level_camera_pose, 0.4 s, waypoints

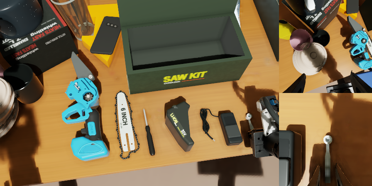R 300 695 220, -7 84 54, 99 0 13, 25. L -367 416 264, 12 89 44, 97 -1 -23, 74. Camera 711, -3 89 45, 100 4 0
R575674305493584554599500513025 L408604316512589544597499477074

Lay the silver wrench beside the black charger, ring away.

R575658306492584554599500515036 L408604316512589544597499476074
